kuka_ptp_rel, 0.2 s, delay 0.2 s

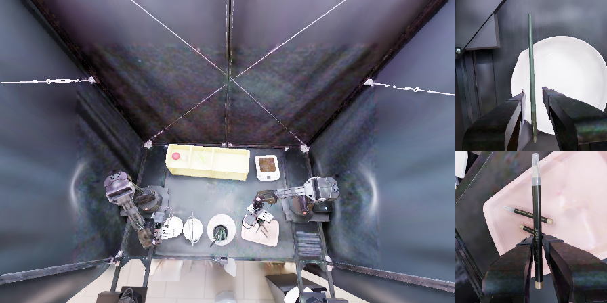R joints 0 -1 40 39 65 -69, -125 -210 91, -57 -12 -82, 52 72 -47, 5. L joints -63 -5 45 12 72 -159, -148 348 71, 42 -2 -91, -3 -100 0, 15. Camera -216 3 1248, 44 -1 -90, 2 -100 2

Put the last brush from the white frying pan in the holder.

R: PTP_REL {A1 -0.83, A2 1.26, A3 -2.31, A4 2.06, A5 1.79, A6 6.79}
R: GRIP(0.0)
L: PTP_REL {A1 0.11, A2 -0.03, A3 -0.04, A4 -0.04, A5 -0.04, A6 -0.13}
L: GRIP(14.3)
